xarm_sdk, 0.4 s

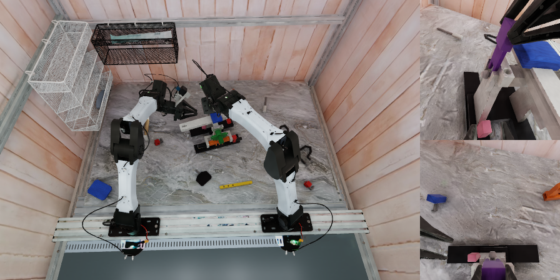R 461 -17 199, 63 16 -76, 22 -98 -2, 19. L 465 59 135, -6 -95 -30, -95 -4 30, 20. Camera -148 -5 966, 49 0 -87, -2 -100 -1
right.set_servo_cartesian([461.3, -17.4, 199.0, -178.7, -40.4, 11.9])
right.set_gripper_position(176)
left.set_servo_cartesian([464.9, 59.3, 135.3, 135.0, -65.1, -45.7])
left.set_gripper_position(188)

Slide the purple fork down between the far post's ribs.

right.set_servo_cartesian([462.8, -19.9, 190.1, -179.5, -40.0, 12.4])
right.set_gripper_position(0)
left.set_servo_cartesian([464.8, 59.0, 135.3, 134.9, -65.1, -45.6])
